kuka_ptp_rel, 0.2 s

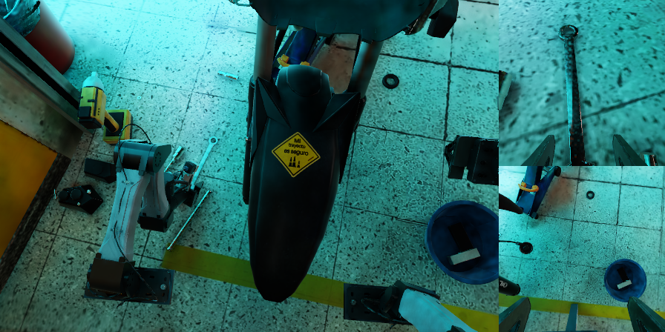R joints -14 76 99 -84 -6 -11, 272 -360 591, 49 -2 -87, -3 -100 0, 92. L joints -5 175 44 86 15 14, 329 237 25, 66 -32 -68, -44 -90 1, 56. Camera 57 -8 1165, 28 5 -96, 7 -100 -3

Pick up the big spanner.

L: PTP_REL {A1 -0.38, A2 1.34, A3 1.22, A4 0.06, A5 -0.41, A6 -0.43}
L: GRIP(54.9)
